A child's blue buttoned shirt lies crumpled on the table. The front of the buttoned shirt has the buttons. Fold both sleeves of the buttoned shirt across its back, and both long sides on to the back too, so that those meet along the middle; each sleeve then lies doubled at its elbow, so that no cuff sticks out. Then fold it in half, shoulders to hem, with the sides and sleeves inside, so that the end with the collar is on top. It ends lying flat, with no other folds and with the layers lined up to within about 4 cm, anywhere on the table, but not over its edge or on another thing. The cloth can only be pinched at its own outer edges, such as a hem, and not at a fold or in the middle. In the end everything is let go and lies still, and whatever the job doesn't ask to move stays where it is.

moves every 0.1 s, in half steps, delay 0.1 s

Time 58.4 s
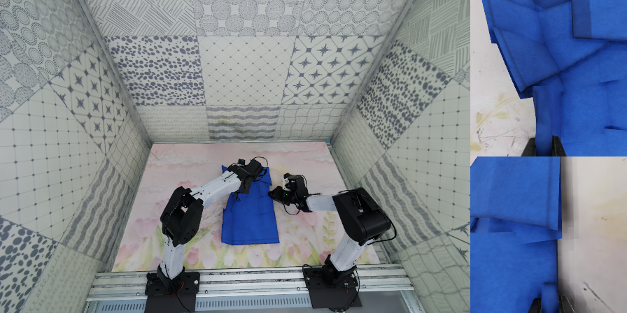C551 R546722367443567547574567494011 L502701365481587545597524494011

R483470510505498518490 L546544523515494512490
R489470511507500512490 L531532525517494507490
R492470512508500508490 L528522528515494500490
R494472513509500506490 L525502530516496494490
R495476511509500506490 L526492528515496492490
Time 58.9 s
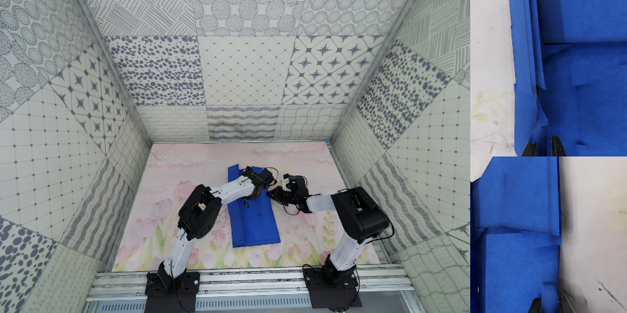C551 R544721367438563546569572494011 L506711364470584545594535496011

R495478509507500504490 L526492526513498491490
R495478509507500504490 L525492523512498493490
R496480507508500502490 L525492523512498493490
R496482507506500502490 L523492523512498493490
R498486506 L522492518510498494490
